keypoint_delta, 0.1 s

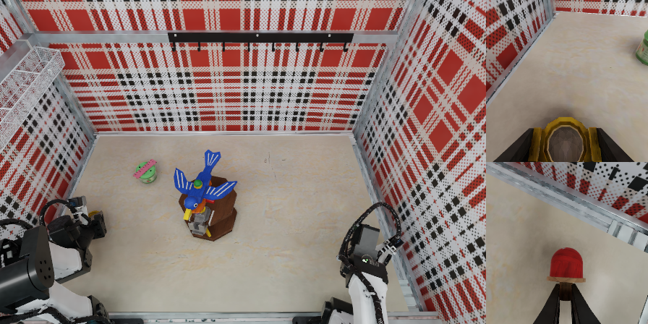R 373 812 292, 54 78 32, 48 3 -88, 12. L -494 832 451, -21 45 86, 97 1 24, 55. Camera 876, 0 77 64, 100 -1 0

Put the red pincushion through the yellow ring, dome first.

R479466496480518482470517503 L539465479473501492552497517
